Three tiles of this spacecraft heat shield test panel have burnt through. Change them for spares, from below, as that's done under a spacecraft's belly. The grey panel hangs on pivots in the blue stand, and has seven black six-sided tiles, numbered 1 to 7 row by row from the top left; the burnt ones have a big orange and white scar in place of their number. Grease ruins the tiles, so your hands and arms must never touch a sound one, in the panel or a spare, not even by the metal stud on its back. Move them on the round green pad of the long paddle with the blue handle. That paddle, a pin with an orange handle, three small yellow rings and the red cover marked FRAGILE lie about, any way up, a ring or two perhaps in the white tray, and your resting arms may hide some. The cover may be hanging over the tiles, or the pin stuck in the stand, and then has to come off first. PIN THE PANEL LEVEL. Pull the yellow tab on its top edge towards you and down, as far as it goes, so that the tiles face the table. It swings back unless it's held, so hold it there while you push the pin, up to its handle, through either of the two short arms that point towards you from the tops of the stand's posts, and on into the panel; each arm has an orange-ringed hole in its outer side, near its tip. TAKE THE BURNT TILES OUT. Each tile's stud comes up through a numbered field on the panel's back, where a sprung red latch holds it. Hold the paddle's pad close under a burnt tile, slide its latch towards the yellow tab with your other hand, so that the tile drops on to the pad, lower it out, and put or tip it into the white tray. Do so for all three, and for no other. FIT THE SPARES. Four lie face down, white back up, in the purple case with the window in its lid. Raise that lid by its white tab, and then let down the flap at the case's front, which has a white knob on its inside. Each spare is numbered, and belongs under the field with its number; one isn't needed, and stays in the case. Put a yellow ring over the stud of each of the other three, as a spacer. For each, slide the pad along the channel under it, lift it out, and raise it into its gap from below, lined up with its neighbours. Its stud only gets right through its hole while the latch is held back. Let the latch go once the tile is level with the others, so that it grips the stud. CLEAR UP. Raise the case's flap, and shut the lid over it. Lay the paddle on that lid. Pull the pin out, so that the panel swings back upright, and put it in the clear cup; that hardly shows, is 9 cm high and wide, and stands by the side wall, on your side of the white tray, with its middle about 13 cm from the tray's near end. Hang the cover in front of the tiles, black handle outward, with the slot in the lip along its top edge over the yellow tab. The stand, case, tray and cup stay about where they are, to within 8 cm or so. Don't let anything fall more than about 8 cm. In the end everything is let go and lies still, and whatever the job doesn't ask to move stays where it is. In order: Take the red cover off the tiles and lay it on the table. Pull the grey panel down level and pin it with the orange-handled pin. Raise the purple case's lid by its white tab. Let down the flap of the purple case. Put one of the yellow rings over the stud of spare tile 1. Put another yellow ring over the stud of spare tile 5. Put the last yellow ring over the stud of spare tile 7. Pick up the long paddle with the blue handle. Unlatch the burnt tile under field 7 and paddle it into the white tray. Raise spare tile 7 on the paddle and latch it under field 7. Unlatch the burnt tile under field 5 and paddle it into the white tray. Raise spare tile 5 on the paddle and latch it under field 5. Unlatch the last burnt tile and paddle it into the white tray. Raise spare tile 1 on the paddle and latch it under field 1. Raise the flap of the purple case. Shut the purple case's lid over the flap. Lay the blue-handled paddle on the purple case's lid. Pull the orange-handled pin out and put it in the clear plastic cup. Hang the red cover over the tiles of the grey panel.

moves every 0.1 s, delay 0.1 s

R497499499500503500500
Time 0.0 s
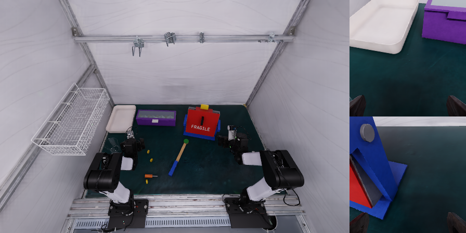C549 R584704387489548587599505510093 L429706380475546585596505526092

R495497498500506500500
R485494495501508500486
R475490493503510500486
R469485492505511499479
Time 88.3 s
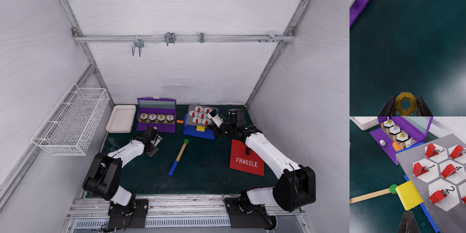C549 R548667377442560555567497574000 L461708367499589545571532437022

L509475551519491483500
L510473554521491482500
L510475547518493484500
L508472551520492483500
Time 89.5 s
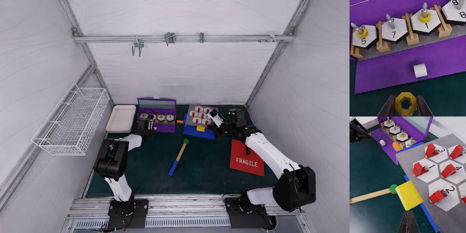C549 R548667377442560555567497574000 L457703401507565575595518475022

L498457555527491481500
L500460545524493484500
L502466539520496488500
L503470535517497491500
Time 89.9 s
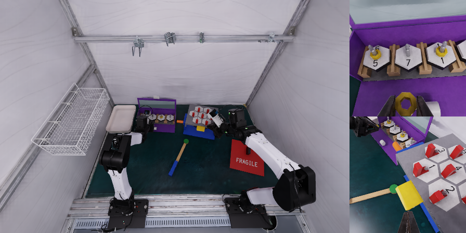C549 R548667377442560555567497574000 L454700415506551586599506489022

L503474533515498492500
L502476529513499493500
L502477524512499494500
L503478521510500496500
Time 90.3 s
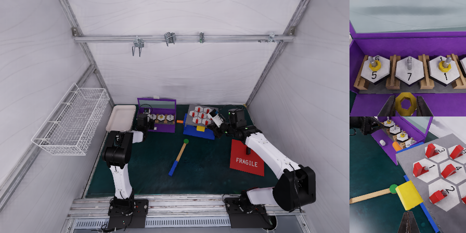C549 R548667377442560555567497574000 L454700421506546589600502492022

L504480520509501497500
L505482520509501498500
L505485519508501498500
L504486517507501498500
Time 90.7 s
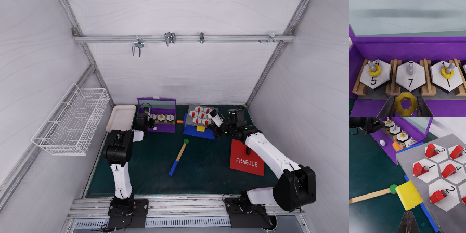C549 R548667377442560555567497574000 L454700423506545589600501493022

L504483515508502498500
L504480514508502498500
L504480513508502498500
L504480513508501498500
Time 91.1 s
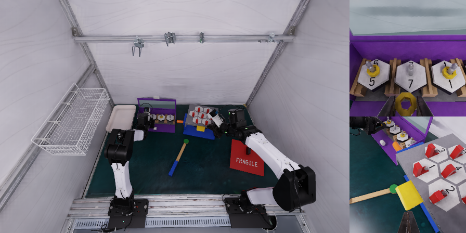C549 R548667377442560555567497574000 L454701424506546589600501493022

L504481512508501498500
L504481512508501498500
L504483511507501498500
L504487508506501498500
L503492504503501499500
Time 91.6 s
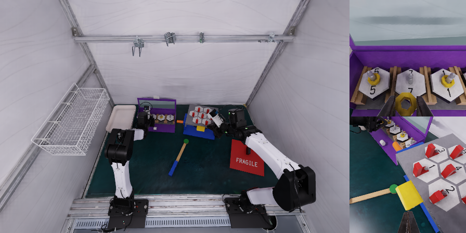C549 R548667377442560555567497574000 L454697427506541591600501493022

L502498501
hold
hold
hold
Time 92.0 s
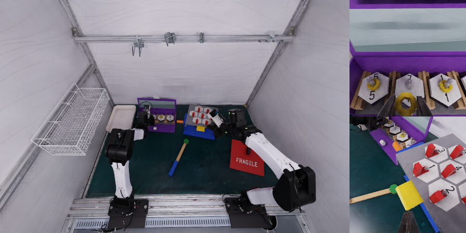C549 R548667377442560555567497574000 L455696427507539592600501492022

L503502506500501500500
L506503511
L507506519501501499500
L506508523
L505510521501500500500
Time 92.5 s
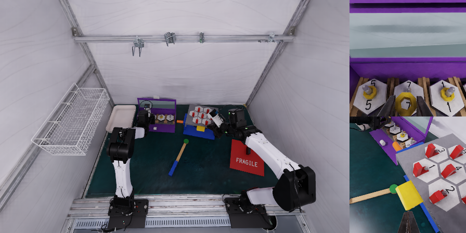C549 R548667377442560555567497574000 L456697432508538592600500492022

L504510518
L503511509
L502511505499500500500
L502512501498500500500
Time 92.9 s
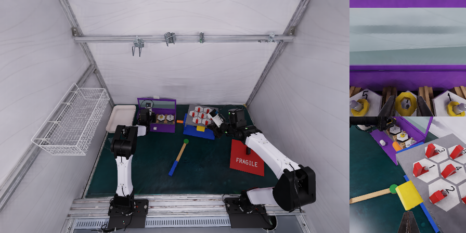C549 R548667377442560555567497574000 L456700438508537592600500492022

L502512500498500500500
L502512500498500501500
L502512499498500501500
L502510500
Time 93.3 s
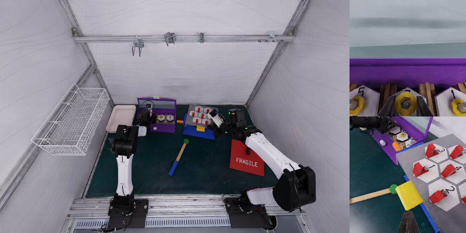C549 R548667377442560555567497574000 L456704438508539592600500492022

L501508500
L501505501
L501504501499500500500
L502502501
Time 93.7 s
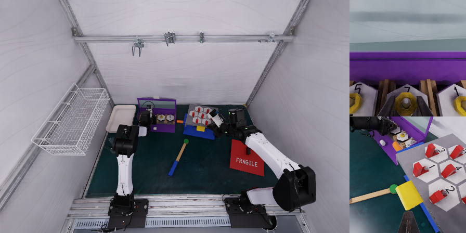C549 R548667377442560555567497574000 L456706438508540591600500492022

L501501501
L501502499499500501515
L501504499499500501515
L501504498498500501510
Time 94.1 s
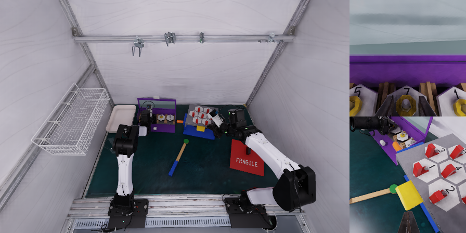C549 R548667377442560555567497574000 L456706439508540591600500492031

L501504498
L501504499
L501504499
L500498497500500500500
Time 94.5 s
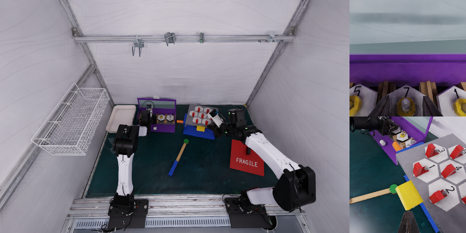C549 R548667377442560555567497574000 L457706439508540591600500492036

L499491495
L498481490502500500500
L497471485503500500500
L496461473504499500500
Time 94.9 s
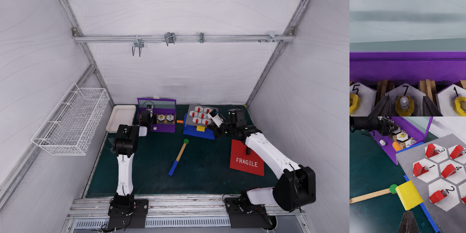C549 R548667377442560555567497574000 L457707437508541591600500491036

L496451467506499499500
L502455464506499499500
L508466464506500499500
L515481463505501499500
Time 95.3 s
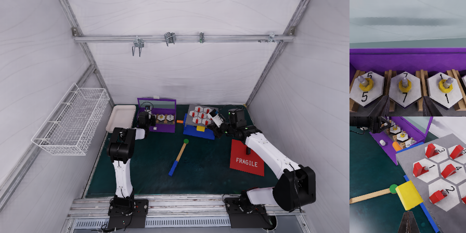C549 R548667377442560555567497574000 L457698427508540591600500491036

L519490461503501498500
L517490465504500498500
L517485466505500498500
L516483466506500497500
